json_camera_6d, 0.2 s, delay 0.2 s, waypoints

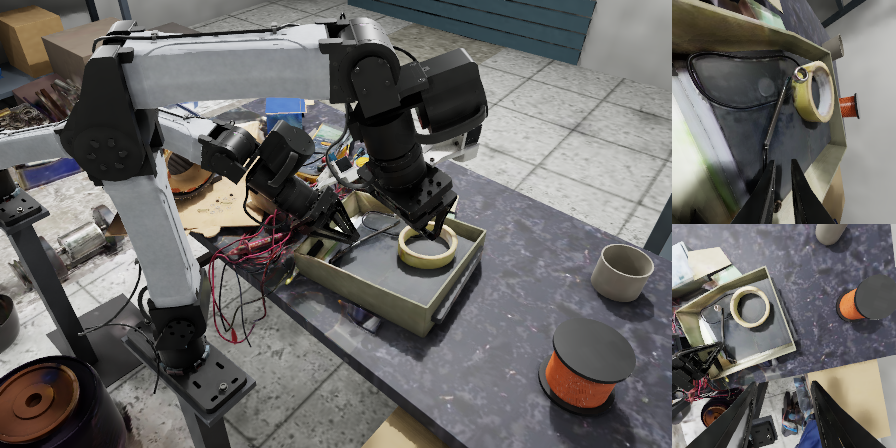R 104 -6 663, 31 58 75, 56 53 -64, 59. L 24 21 884, 79 57 22, 39 -20 -90, 18. Camera 635, 0 -77 -64
{"right": {"position": [0.104, -0.006, 0.663], "rotation": [0.766, -0.620, 0.166, 0.564, 0.526, -0.636], "gripper": 0.059}, "left": {"position": [0.024, 0.021, 0.884], "rotation": [0.467, -0.798, 0.382, 0.392, -0.200, -0.898], "gripper": 0.018}}

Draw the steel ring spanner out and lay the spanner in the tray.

{"right": {"position": [0.104, -0.005, 0.664], "rotation": [0.764, -0.623, 0.168, 0.568, 0.526, -0.633], "gripper": 0.060}, "left": {"position": [0.025, -0.010, 0.855], "rotation": [0.475, -0.795, 0.378, 0.391, -0.194, -0.900], "gripper": 0.031}}
